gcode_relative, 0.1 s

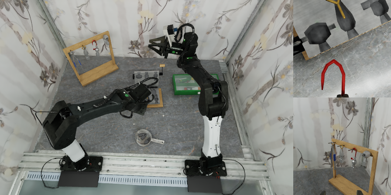R 508 -18 342, 13 99 9, 99 -13 0, 31. L 273 33 112, 38 -19 -91, -35 -93 5, 3. Camera -149 -6 903, 53 0 -85, 3 -100 1

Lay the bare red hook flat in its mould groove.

T1 G91 G1 X0.0 Y0.0 Z0.0 A0.0 B0.0 C0.0 S30.3
T2 G91 G1 X11.2 Y-9.5 Z2.7 A-0.4 B-0.3 C2.6 S0.0
